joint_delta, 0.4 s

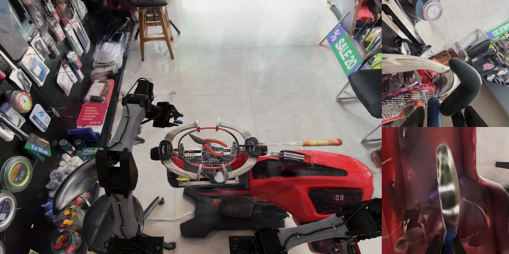R joints -81 142 76 -21 8 98, 44 -617 774, -12 -6 -99, -1 100 -5, 13. L joints -6 118 112 -61 41 -83, 459 75 1132, 21 -67 -71, 88 -19 44, 45. Camera -90 4 1902, 55 1 -83, -1 -100 -2

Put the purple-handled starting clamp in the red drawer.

R509573510573475520487 L473475524502544476455
